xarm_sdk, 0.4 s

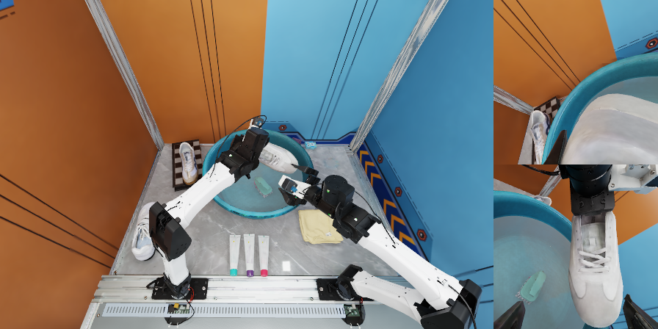R 289 -84 310, 77 60 -23, 56 -45 70, 93. L 451 77 342, 92 14 -36, -4 -89 -46, 15. Camera -124 57 882, 64 1 -77, 1 -100 0
right.set_servo_cartesian([288.9, -83.7, 310.4, 108.1, -42.5, 115.3])
right.set_gripper_position(825)
left.set_servo_cartesian([451.2, 76.8, 342.4, -127.7, -54.4, -49.1])
left.set_gripper_position(129)

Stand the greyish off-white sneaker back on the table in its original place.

right.set_servo_cartesian([294.8, -77.1, 323.2, 100.8, -35.7, 125.7])
right.set_gripper_position(833)
left.set_servo_cartesian([430.0, 67.8, 335.8, -128.2, -55.2, -42.0])
left.set_gripper_position(0)
